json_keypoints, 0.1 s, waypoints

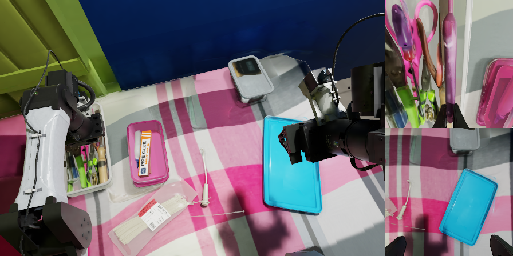R 270 -275 305, 46 -1 -89, 0 -100 1, 92. L 480 188 91, 5 -4 -100, -2 -100 4, 8. Camera 151 -6 757, 39 -12 -91, -28 -96 0
{"right": {"points": [215.1, -273.9, 411.2, 270.6, -218.9, 304.2, 270.4, -331.1, 305.2]}, "left": {"points": [473.9, 193.0, 210.7, 479.7, 173.5, 91.6, 480.3, 202.0, 90.4]}}

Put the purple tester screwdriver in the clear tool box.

{"right": {"points": [215.1, -273.9, 411.3, 270.6, -218.9, 304.4, 270.4, -331.1, 305.4]}, "left": {"points": [488.8, 206.0, 186.0, 490.2, 195.5, 66.0, 490.7, 215.5, 66.0]}}
